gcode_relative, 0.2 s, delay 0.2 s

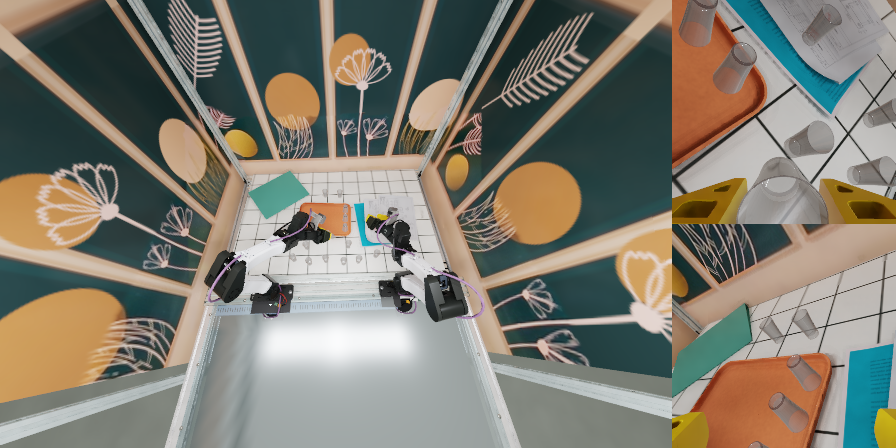R 309 -198 168, 87 47 -15, 33 -78 -54, 71. L 244 32 131, 29 -77 -57, -63 -60 49, 31. Camera -167 -11 946, 49 0 -87, -3 -100 -2

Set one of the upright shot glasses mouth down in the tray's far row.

T1 G91 G1 X-4.5 Y16.3 Z7.6 A3.0 B0.4 C3.9 S70.0
T2 G91 G1 X2.3 Y4.1 Z9.2 A-4.8 B1.1 C0.7 S17.6
